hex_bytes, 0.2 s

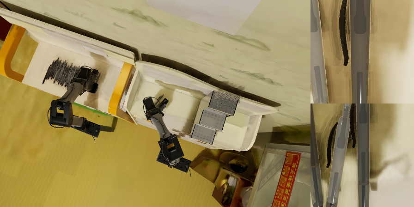R 6 1488 143, 10 98 15, 76 2 -65, 32. L -406 1494 310, 11 99 9, 94 -7 -34, 10. Camera 1508, 0 99 14, 100 0 0

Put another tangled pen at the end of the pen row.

80180480280C7F77ECA877F97E07CE83B7F27F0F88
